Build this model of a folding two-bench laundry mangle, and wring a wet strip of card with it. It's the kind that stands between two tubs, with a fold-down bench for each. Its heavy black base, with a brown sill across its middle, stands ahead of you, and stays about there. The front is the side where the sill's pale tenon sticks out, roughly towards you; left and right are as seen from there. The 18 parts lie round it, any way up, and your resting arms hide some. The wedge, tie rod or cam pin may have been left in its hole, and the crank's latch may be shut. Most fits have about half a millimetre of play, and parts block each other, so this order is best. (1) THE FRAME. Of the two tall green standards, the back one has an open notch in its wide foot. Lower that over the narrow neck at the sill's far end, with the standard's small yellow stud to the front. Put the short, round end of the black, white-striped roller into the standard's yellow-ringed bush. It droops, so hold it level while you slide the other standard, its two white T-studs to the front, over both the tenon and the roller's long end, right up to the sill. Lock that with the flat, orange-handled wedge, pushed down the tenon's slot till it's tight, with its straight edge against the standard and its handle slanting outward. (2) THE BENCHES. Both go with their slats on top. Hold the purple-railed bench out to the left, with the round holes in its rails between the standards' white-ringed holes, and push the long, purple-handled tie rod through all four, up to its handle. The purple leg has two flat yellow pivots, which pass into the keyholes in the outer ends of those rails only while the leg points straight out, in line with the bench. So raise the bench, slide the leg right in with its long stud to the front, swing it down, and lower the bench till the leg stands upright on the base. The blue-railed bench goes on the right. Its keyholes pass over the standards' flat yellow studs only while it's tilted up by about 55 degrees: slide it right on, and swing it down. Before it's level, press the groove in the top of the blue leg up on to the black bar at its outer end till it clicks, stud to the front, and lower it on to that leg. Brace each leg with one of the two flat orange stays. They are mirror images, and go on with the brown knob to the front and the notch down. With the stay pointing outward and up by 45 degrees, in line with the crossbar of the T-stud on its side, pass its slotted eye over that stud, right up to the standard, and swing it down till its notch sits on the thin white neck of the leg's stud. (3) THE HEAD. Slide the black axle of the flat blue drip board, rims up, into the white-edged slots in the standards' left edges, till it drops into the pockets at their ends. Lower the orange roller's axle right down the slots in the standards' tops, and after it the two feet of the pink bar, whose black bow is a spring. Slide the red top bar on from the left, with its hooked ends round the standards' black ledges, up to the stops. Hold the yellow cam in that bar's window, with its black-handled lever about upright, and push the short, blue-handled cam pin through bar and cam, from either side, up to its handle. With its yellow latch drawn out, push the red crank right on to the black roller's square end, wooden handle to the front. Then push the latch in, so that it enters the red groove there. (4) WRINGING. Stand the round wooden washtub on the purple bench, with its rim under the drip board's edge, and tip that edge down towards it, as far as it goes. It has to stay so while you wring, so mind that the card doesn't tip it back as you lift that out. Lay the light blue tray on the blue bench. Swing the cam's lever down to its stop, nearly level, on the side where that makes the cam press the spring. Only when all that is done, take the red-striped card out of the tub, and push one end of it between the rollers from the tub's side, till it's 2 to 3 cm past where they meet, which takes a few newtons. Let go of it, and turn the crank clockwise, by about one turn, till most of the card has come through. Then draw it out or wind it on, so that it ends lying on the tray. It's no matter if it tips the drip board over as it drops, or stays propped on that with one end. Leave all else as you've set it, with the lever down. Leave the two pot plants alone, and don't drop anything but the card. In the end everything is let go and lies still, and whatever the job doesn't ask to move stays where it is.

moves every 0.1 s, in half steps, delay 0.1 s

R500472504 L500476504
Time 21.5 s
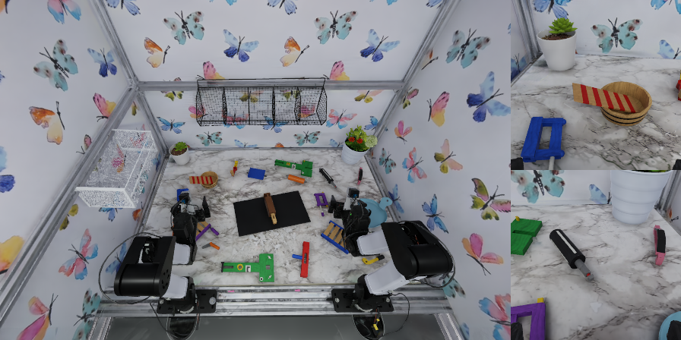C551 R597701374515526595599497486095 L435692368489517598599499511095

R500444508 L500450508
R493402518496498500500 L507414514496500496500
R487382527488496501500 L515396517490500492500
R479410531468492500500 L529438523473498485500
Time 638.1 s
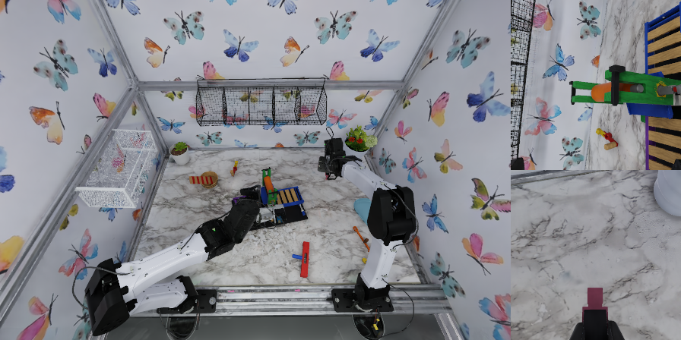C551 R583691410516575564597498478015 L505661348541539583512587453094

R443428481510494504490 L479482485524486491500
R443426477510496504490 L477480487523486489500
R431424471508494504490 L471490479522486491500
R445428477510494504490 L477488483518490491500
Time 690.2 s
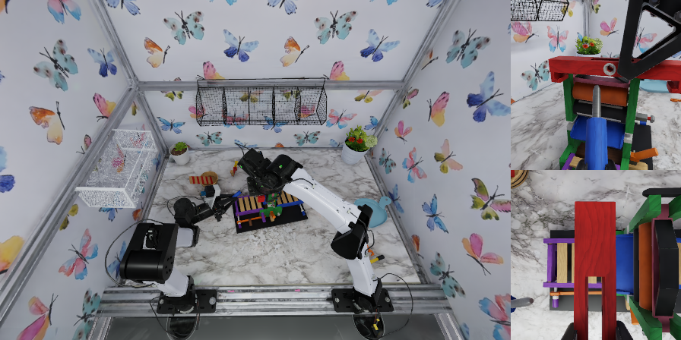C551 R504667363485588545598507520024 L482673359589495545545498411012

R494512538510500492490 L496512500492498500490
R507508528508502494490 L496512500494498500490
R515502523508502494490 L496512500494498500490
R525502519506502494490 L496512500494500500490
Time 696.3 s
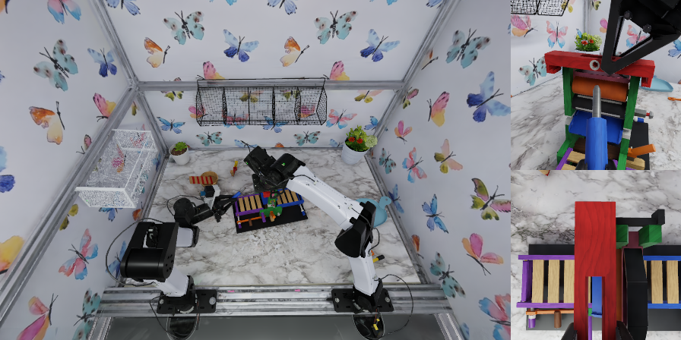C551 R509669369488586549598502520024 L481674359589496545545495411012

R512502503
R508500502
R506500502
R506500502
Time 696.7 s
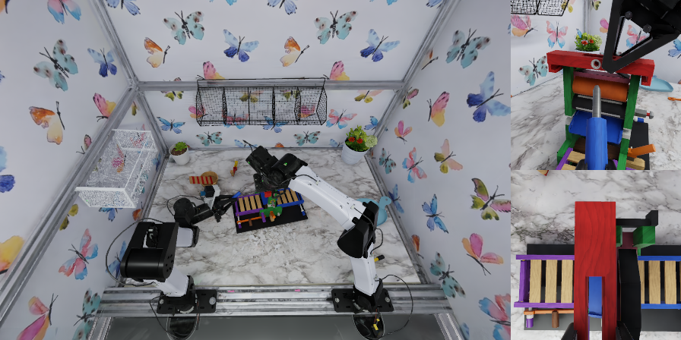C551 R510670369488586549598502520024 L481674359589496545545495411012

R506500502
R506500502
R504500500
R504500500
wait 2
R508500502500502498490
R514500503500504496490
R518502503500504494490
R522502503500504494490
R526502503500506492490
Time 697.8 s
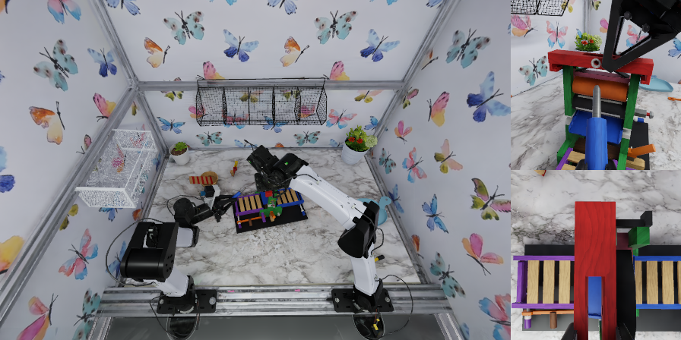C551 R511670370488586549598502520024 L481674359589496545545495411012

R528502505502506492490
R530502505502504492490
R532502506502504492490
R530502507500504494490
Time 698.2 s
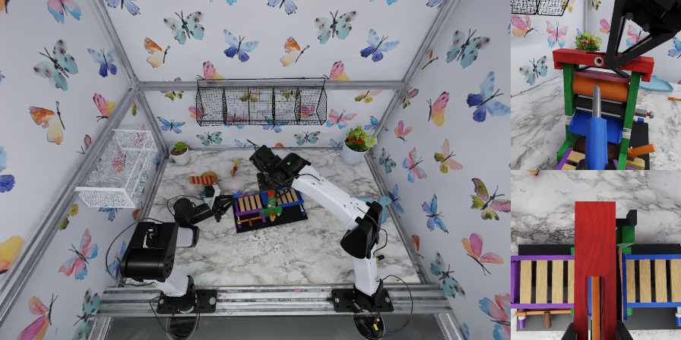C551 R514670370490586549598501519024 L481674359589496545545495411012

R524502505500504494490
R524502505500502494490
R526502503500502494490
R526502503500502494490
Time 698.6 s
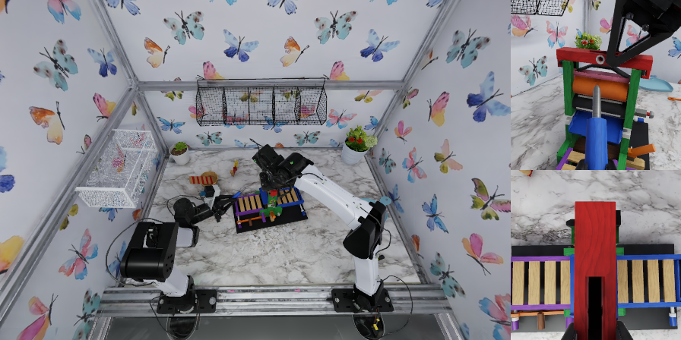C551 R516670371490586550598500518024 L481674359589496545545495411012

R524502503500504494490
R522502503500504494490
R516502503500504496490
R510502502500502496490
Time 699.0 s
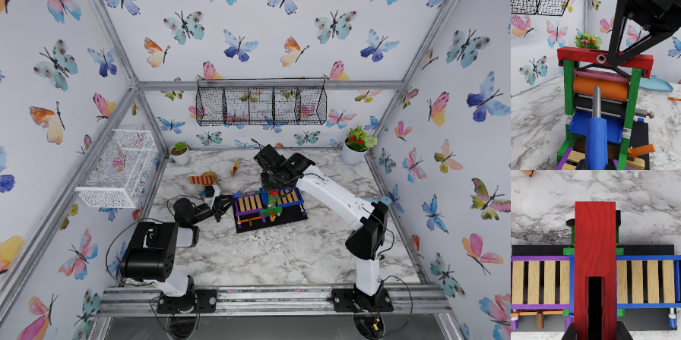C551 R516669371489586550598501519024 L481674359589496545545495411012

R504502500500500498490
R502500500
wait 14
R502500500500500500514
R500500500500500500514
R500500500500500500512
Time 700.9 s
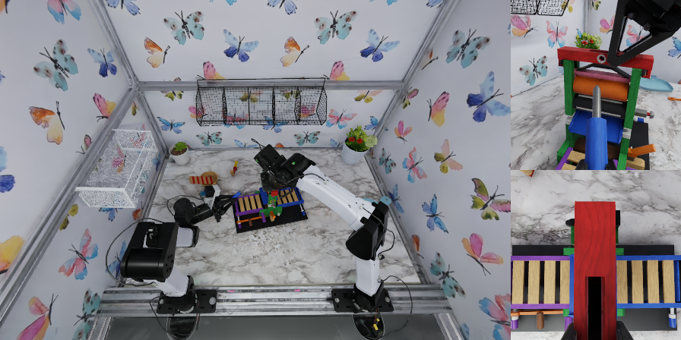C551 R517669370490586550598500519030 L481674359589496545545495411012

R492500502
R499492482496500500500
R510482464492502496500
R512452467492502500500
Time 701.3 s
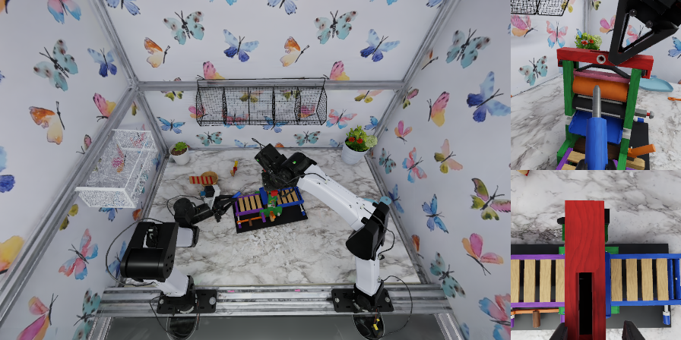C551 R518668370491586550598499519036 L481674359589496545545495411012

R515428473492504504500
R538454496490512504500
R556506511482518501500
R575558524472522495500
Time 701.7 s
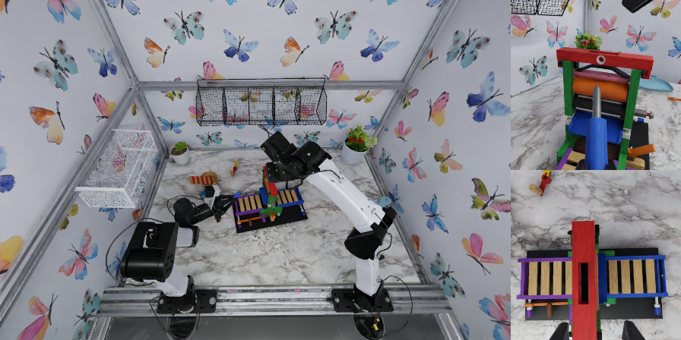C551 R521653369488584553599504516036 L481674359589496545545495411012

R575566522470522497500
R565562517474522501500
R560560511474520505500
R536544502480514507500
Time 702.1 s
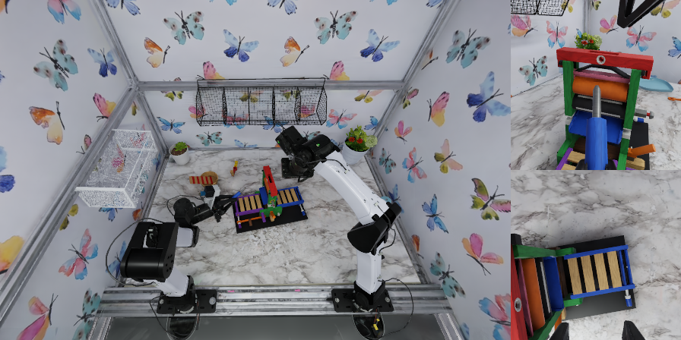C551 R537660374500589545600500501036 L481674359589496545545495411012

R540536500484514509500
R546534496484516509500
R558538497481520511500
R542526500487516511500
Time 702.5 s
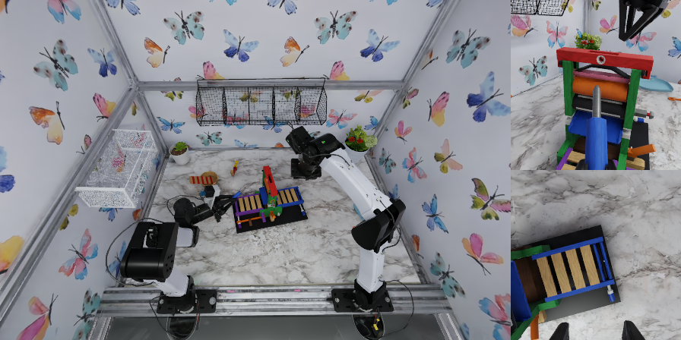C551 R547665376505593537600498492036 L481674359589496545545495411012

R542526498487518513500
R542530494487518513500
R555536491485522515500
R540528494489518514500
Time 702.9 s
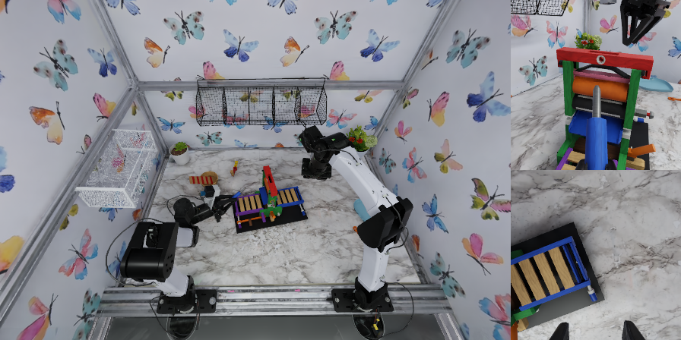C551 R558669376507595530598499481036 L481674359589496545545495411012

R541526490489518514500
R541528488489520516500
R553536480485522515500
R541528486489518516500
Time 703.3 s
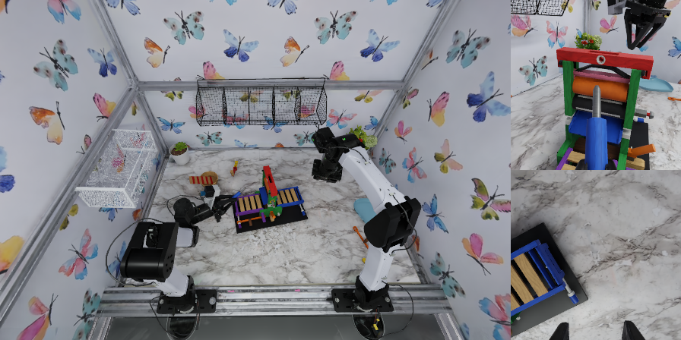C551 R568673376509597523595499470036 L481674359589496545545495411012

R539530482489520516500
R539532478489522518500
R549538470487526517500
R535528478491520516500
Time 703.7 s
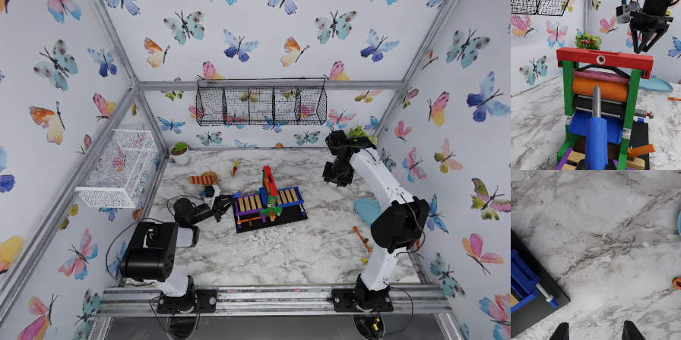C551 R579677373508598516591499458036 L481674359589496545545495411012

R533530474491520516500
R535532470489522518500
R544538462487526519500
R552540456487532519500
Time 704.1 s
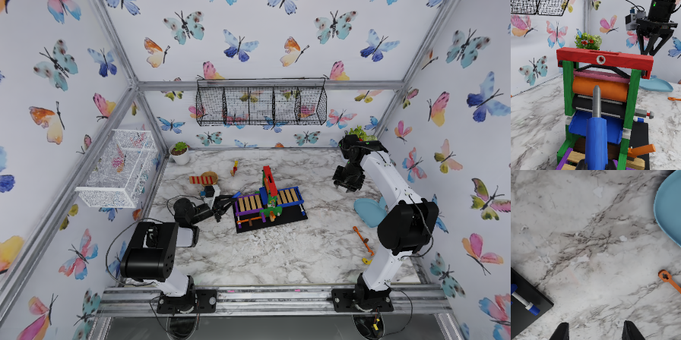C551 R587681370507599512586500449036 L481674359589496545545495411012

R548540450487532521500
R538536452489528522500
R534536450489530522500
R533538445489532522500
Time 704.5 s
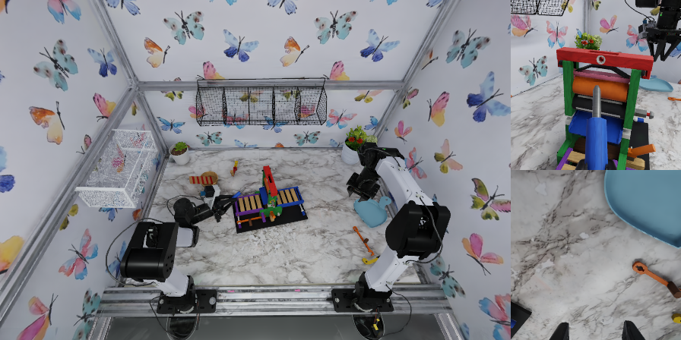C551 R601687362503600503575500433036 L481674359589496545545495411012

R525536447491530522500
R523536443491532524500
R521536441491532524500
R515534447493530522500
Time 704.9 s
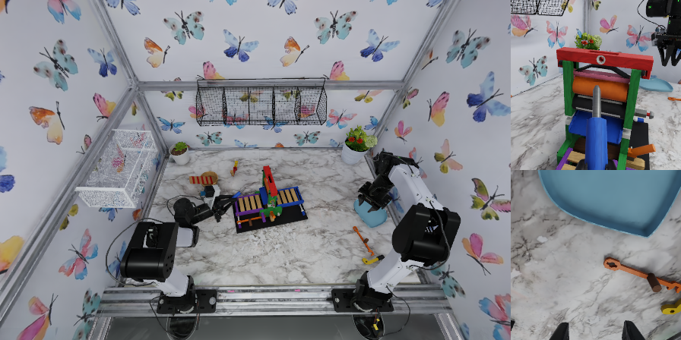C551 R609691353497600497562499422036 L481674359589496545545495411012

R511536442493530524500
R507536438493532524500
R503532444493530522500
R499532446495530522500
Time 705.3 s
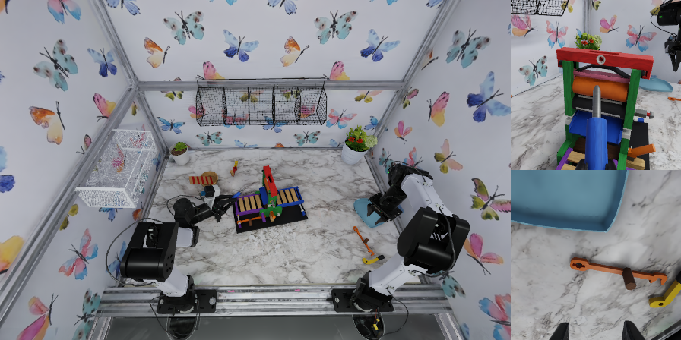C551 R615696343489599493548499412036 L481674359589496545545495411012

R494530454497528520500
R490530453497528520500
R488522467499522518500
R479524481499514516500
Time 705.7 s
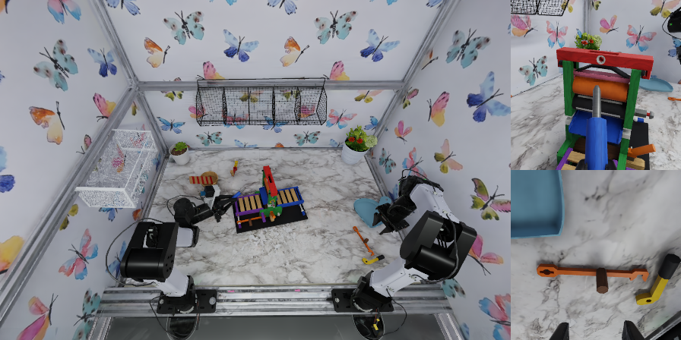C551 R618700335483598492536498407036 L481674359589496545545495411012

R473528489501508514500
R468530491499506514500
R470528491499506512500
R472524495501504512500
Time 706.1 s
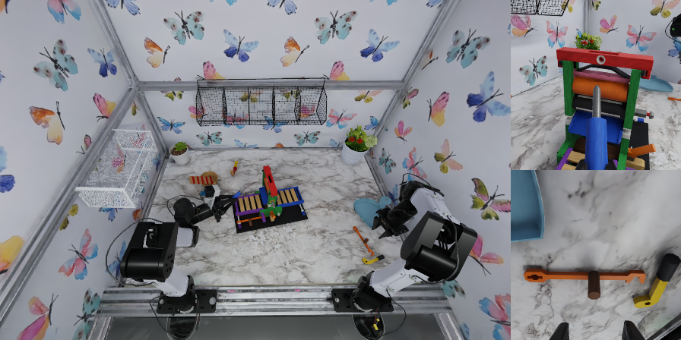C551 R617703333481598491533498406036 L481674359589496545545495411012

R472524495501504512500
R472524493499504512500
R472522493499504512500
R472518493499504512500
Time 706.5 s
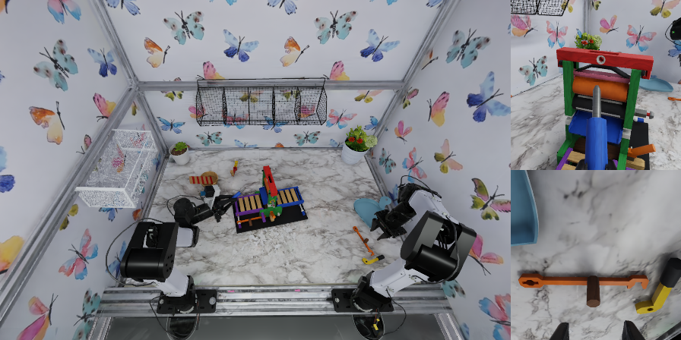C551 R617706333481598491533498405036 L481674359589496545545495411012

R474514495499504512500
R474510495499504512500
R474510495499504512500
R474510495499504512500
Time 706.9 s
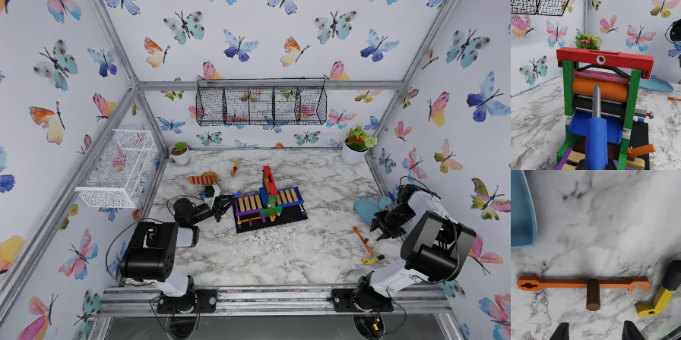C551 R617706333481598492532498405036 L481674359589496545545495411012

R474510495499504512500
R478506495500504510500
R486502497500502506500
R492500500
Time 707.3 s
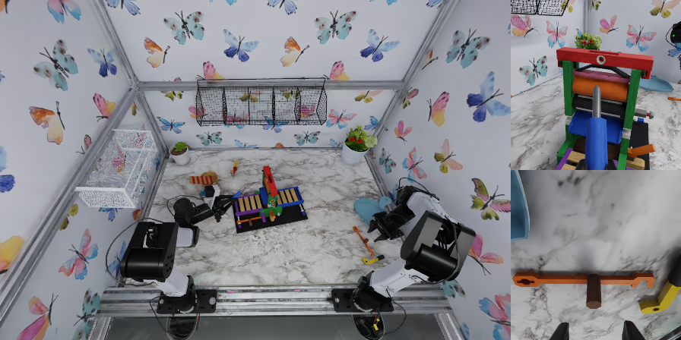C551 R614708332477597492531499405036 L481674359589496545545495411012

hold
hold
hold
hold
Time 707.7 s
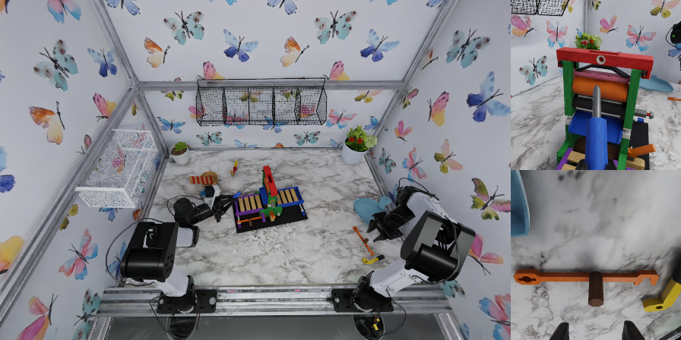C551 R614708332475597492530500405036 L481674359589496545545495411012

R494518496
R488534495500502500500
R486546495
R492546504
R498538510
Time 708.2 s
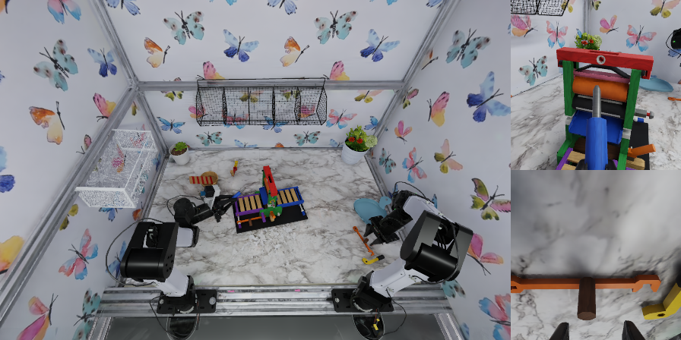C551 R611712329474596491530498404036 L481674359589496545545495411012

R499532512
R502522510
R502516508
R502512506498500500487
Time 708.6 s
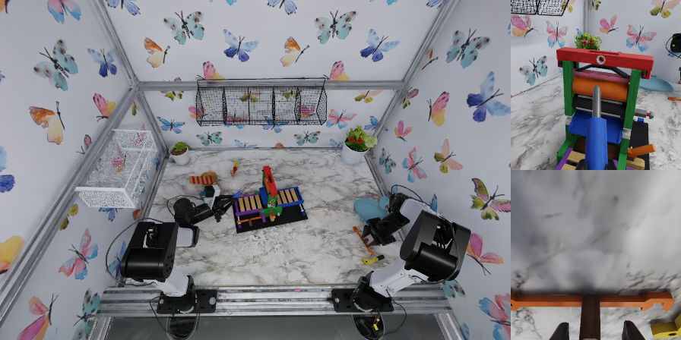C551 R611716330476597493529500404036 L481674359589496545545495411012

R500510504498500502487
R498510502496498502493
R500508502
R500506502
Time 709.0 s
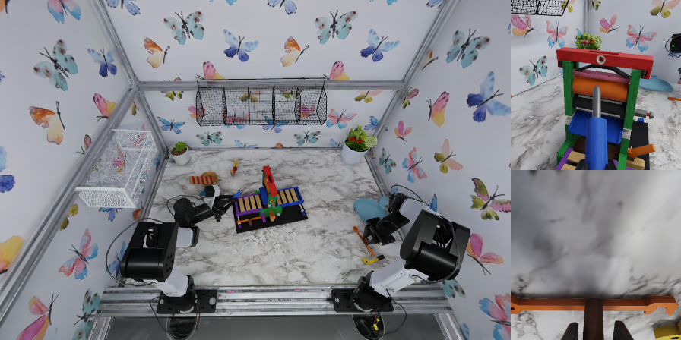C551 R611717330476597493529500404024 L481674359589496545545495411012

R502502502
R504498504502500498476
R504498504502500498476
R504498504502500498490
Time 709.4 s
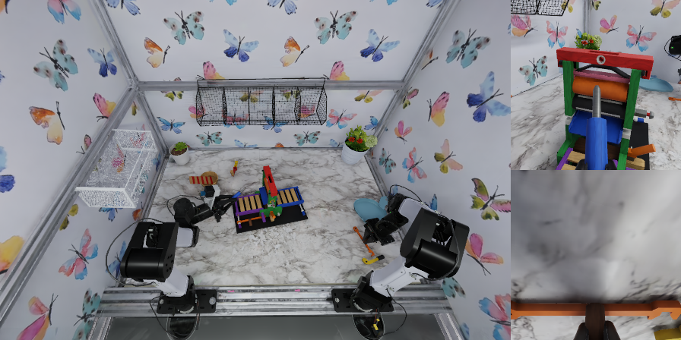C551 R611717330475596492529499404011 L481674359589496545545495411012

R504498502502500498490
R504498502500500498490
R504488502
R504478500
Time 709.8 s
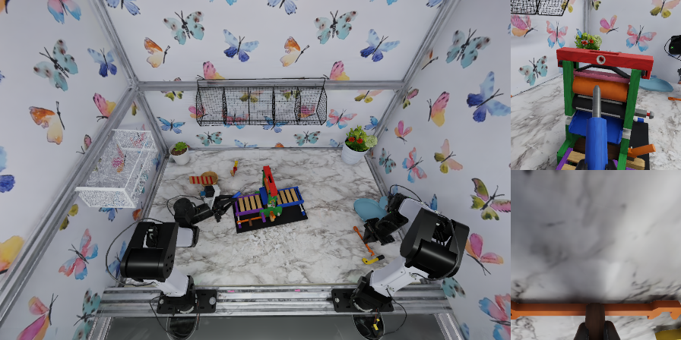C551 R611717331475597492529500404011 L481674359589496545545495411012

R502466498
R496458492
R494446490
R495438488
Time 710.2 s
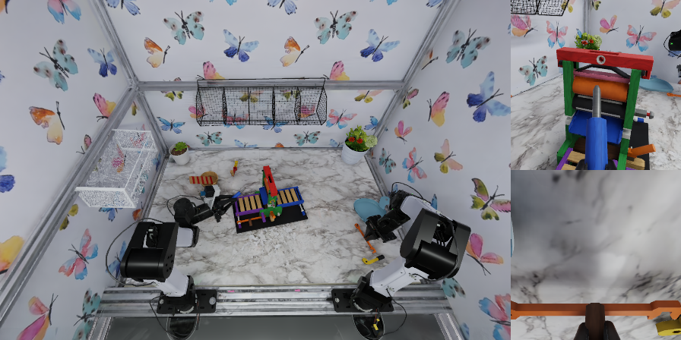C551 R612714332476597493529501404011 L481674359589496545545495411012

R493452486
R491470484
R491486482496502504490
R493490486
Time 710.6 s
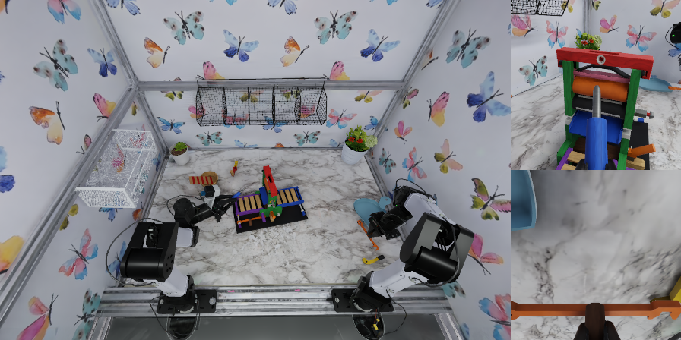C551 R612708332476597494529501404011 L481674359589496545545495411012

R495492488
R497492488
R496494490
R496496492
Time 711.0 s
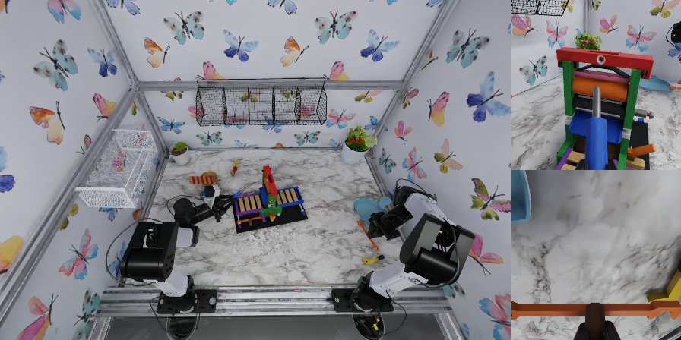C551 R611707332476597493529501404011 L481674359589496545545495411012

R496500494
R498502496
hold
hold
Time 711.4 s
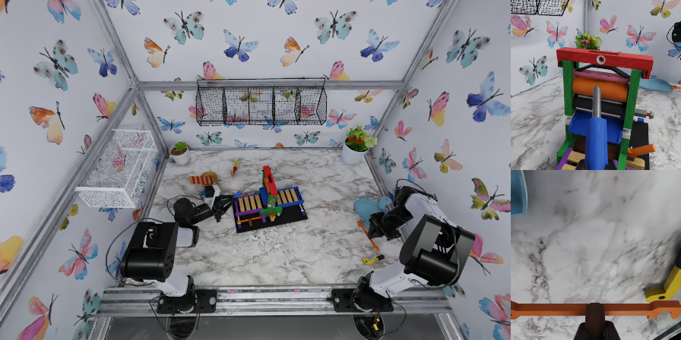C551 R611706331476597493529500404011 L481674359589496545545495411012

hold
R493476486492500504490
R487448475488500507490
R500428496496490496490
R515422523511478482490
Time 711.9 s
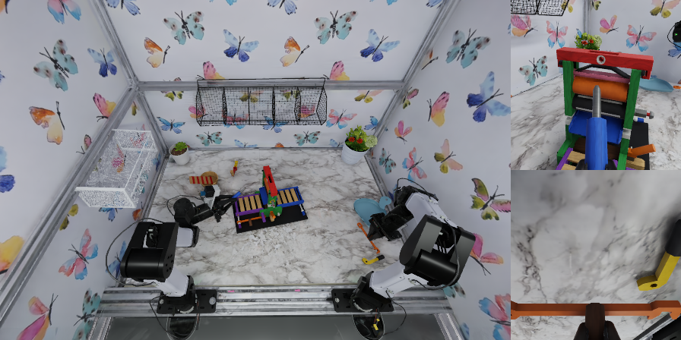C551 R610705329474596489529497404011 L481674359589496545545495411012

R514448533515468475490
R507476530513460473490
R501502526509458472490
R505512530511458471490
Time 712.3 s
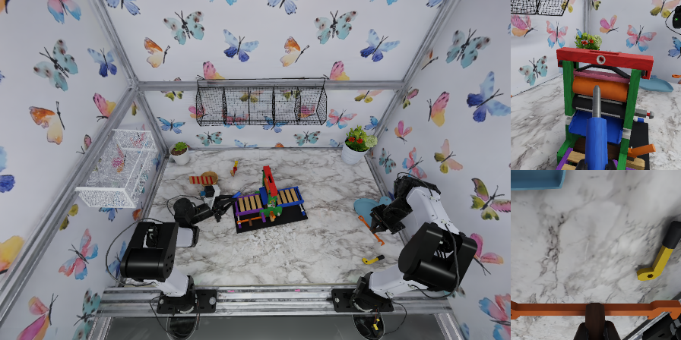C551 R610696333484598493542500409011 L481674359589496545545495411012

R504518534513458471490
R504520538515458469490
R504518542517458469490
R504516544519458469490
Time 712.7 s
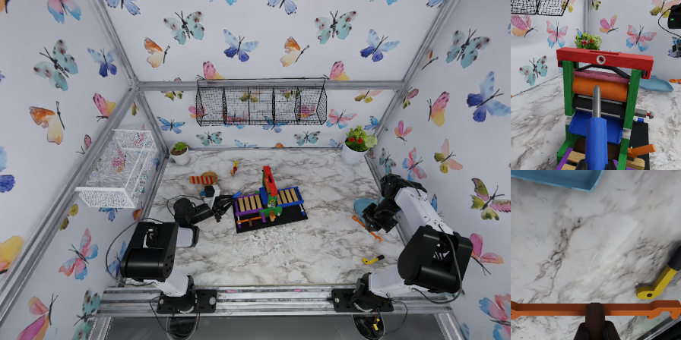C551 R608698335497600494560497420011 L481674359589496545545495411012

R504514548519460469490
R502512550519460469490
R498510552521460469490
R496508552521458469490
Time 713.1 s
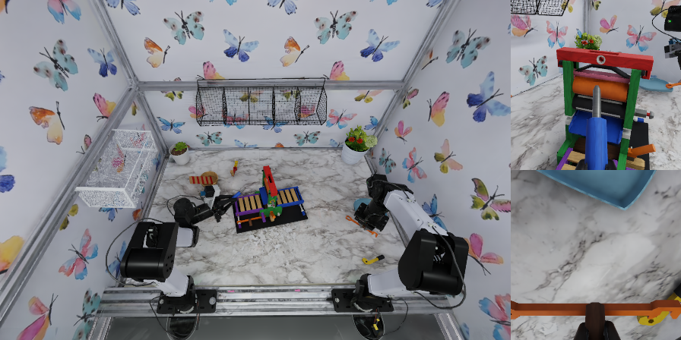C551 R606702339509600501575493434011 L481674359589496545545495411012

R494504552523460469490
R491500554523460469490
R487498553525460469490
R485496555525460469490
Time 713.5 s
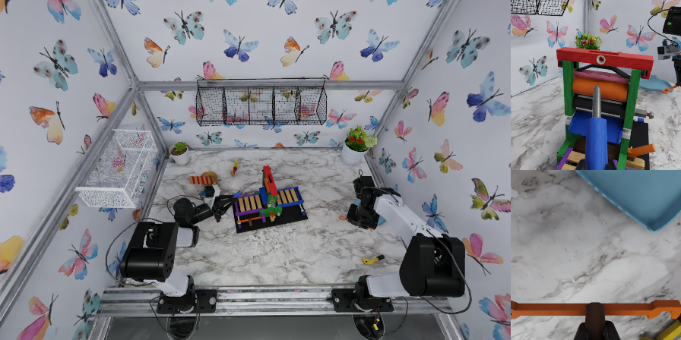C551 R603704342518598509585489449011 L481674359589496545545495411012

R483494553525464471490
R486492551525470473490
R490490548525474477490
R492488542523480479490
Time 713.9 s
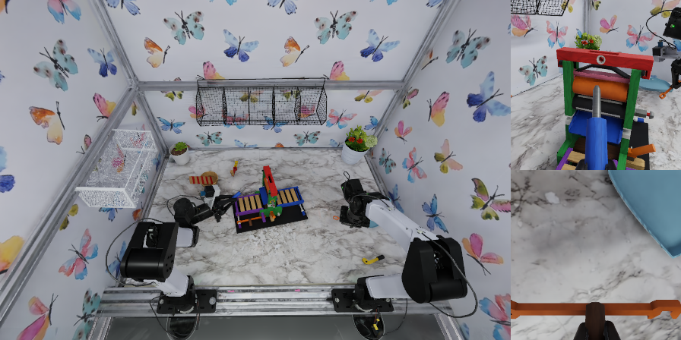C551 R599705346527594521592481467011 L481674359589496545545495411012

R492486540521482481490
R490486540521484483490
R490488538519484485490
R490486534519484485490
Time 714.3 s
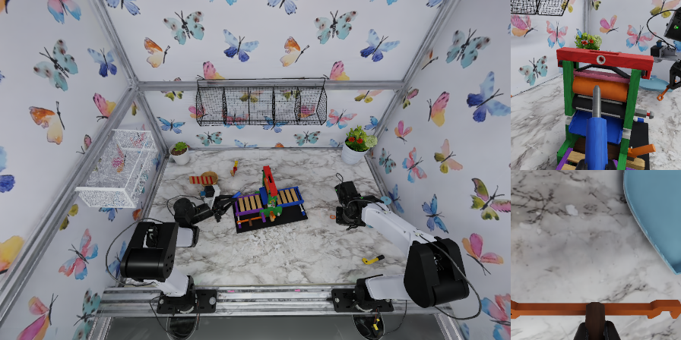C551 R596705348531591529594476475011 L481674359589496545545495411012

R494486532517488489490
R501486528514494491490
R503486526514498495490
R503488524512498495490
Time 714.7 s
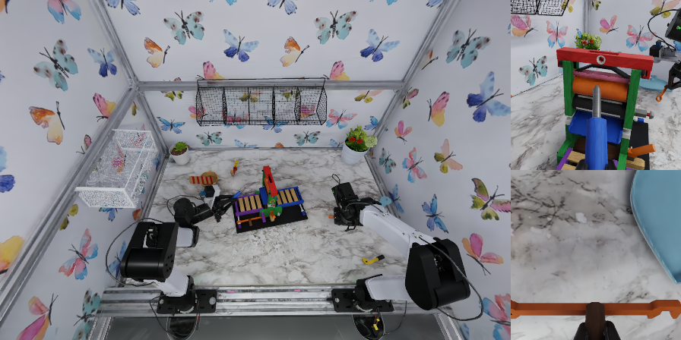C551 R595705349532589533594474479011 L481674359589496545545495411012

R503490522512498495490
R503490522510498496490
R501492518508498496490
R499492514506500498490
